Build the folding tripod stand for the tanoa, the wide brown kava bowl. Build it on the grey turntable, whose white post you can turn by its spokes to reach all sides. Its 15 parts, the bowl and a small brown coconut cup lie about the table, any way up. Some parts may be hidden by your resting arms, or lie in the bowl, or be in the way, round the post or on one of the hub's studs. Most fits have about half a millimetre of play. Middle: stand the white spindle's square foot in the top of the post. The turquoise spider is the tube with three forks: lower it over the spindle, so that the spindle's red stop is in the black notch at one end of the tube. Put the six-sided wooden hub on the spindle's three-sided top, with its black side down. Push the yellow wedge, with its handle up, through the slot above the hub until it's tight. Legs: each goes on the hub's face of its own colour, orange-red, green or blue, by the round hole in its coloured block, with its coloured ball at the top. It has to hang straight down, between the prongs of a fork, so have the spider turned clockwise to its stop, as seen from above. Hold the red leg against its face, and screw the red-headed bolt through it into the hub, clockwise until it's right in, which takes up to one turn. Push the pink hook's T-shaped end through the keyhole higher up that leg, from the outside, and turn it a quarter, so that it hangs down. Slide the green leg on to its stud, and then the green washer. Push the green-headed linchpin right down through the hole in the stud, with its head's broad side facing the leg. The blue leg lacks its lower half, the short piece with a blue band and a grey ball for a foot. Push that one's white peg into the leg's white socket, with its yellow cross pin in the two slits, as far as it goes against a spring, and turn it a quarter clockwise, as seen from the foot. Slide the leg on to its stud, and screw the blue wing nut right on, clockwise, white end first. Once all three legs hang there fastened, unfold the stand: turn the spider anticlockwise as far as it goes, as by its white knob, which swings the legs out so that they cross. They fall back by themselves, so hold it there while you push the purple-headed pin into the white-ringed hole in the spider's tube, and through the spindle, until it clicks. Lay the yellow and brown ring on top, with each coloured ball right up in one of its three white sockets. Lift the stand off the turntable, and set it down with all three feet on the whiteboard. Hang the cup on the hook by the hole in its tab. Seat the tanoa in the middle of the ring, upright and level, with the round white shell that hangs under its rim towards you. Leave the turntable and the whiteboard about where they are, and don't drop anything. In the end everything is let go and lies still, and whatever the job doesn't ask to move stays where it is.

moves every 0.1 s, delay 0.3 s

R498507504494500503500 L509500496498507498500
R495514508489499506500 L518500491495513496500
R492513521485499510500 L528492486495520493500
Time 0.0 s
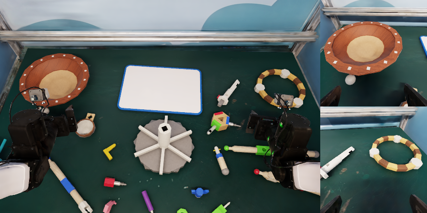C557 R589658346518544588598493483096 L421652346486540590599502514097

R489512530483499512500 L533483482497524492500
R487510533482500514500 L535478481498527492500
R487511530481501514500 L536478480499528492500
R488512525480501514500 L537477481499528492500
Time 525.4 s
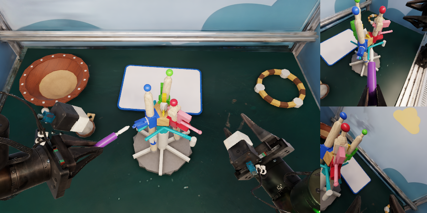C557 R539604307459509591568436537039 L472606294571551550562491422012

R495520493477509519500 L502507506
R493522493477510519500 L502507506
R493522494477511519500 L501507505
R491520496478512519500 L501504504
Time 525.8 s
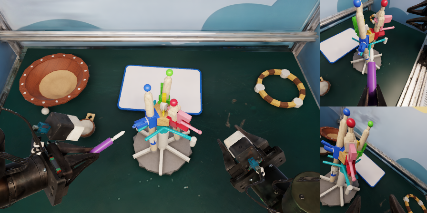C557 R537610303458521588577456547039 L470608293570549552563492423012

R488519498479513520500 L501501501
R487518500482513517500
R487517502485512514500
R491508503491509511500
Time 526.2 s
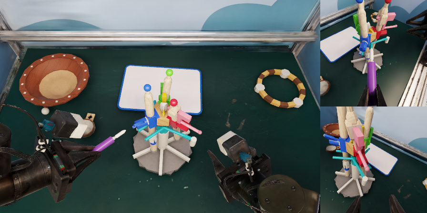C557 R533619301461537584585478549039 L470610294569551552564492423012

R492503506494508510500
R492500507496507508500
R491499508497506508500
R491497508498505507500
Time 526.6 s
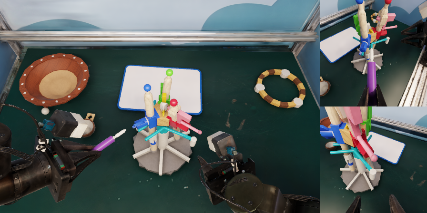C557 R530629300465548581590492543039 L470610295569550552564492423012

R492493508499504507500
R493492508500503507500
R493492509501503506500
R492494510501503506500
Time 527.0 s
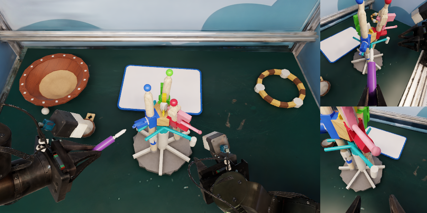C557 R528633301468551580592495540039 L470610295569550552564492423012

R492496511500502505500
R494495510500502505500
R494494507500501505500
R494493504501500504500
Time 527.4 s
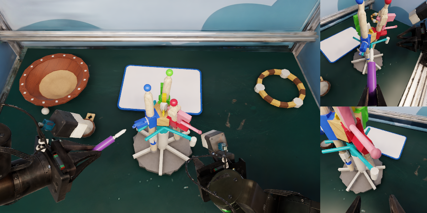C557 R527633302469551580592496538039 L470610295569550552564492423012

R494493504501500504500
R495494504501500504500
R495494504501500503500
R496495503
